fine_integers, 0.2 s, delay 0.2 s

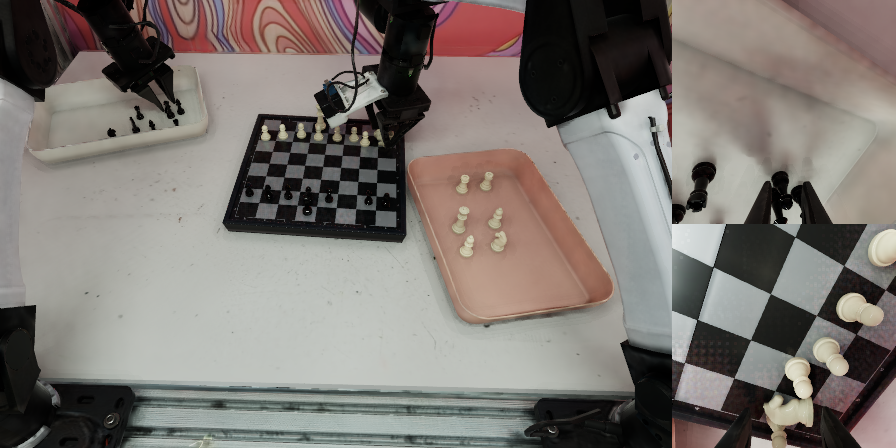R 433 -66 43, 5 10 -99, 92 37 9, 41. L 533 312 26, 18 -16 -97, 70 -67 24, 17. Camera -141 -8 483, 66 2 -75, 3 -100 0
43347,-6615,4307,-17394,-25905,-1781,4147,53282,31158,2624,26837,11461,1506,1730

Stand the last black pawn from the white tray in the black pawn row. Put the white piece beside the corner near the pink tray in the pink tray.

43395,-6426,3798,-17490,-25793,-1759,4170,53303,31162,2629,26848,11456,1528,1641
